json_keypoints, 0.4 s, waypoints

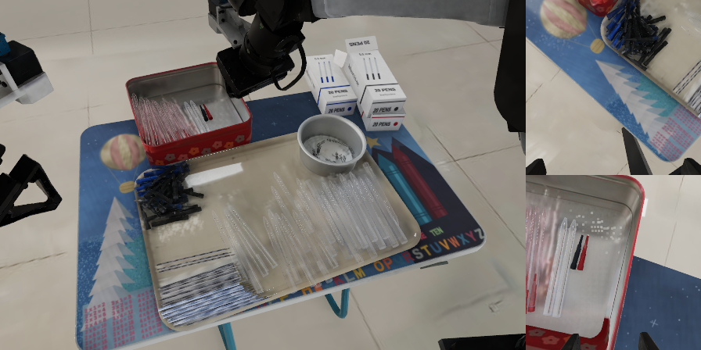R 431 28 104, 44 24 -87, 52 -85 3, 42. L 184 272 176, 34 -23 -91, -58 -82 -1, 94. Camera -72 42 491, 63 -7 -78, -7 -100 4
{"right": {"points": [378.7, 0.0, 208.4, 414.9, 54.7, 103.3, 447.3, 1.9, 105.2]}, "left": {"points": [143.3, 299.8, 285.5, 150.9, 225.1, 175.8, 216.9, 318.3, 176.4]}}

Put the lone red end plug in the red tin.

{"right": {"points": [372.5, -13.9, 233.9, 406.7, 48.3, 132.2, 442.7, -2.9, 132.2]}, "left": {"points": [143.4, 298.8, 285.9, 150.4, 224.6, 175.8, 216.4, 317.9, 176.5]}}
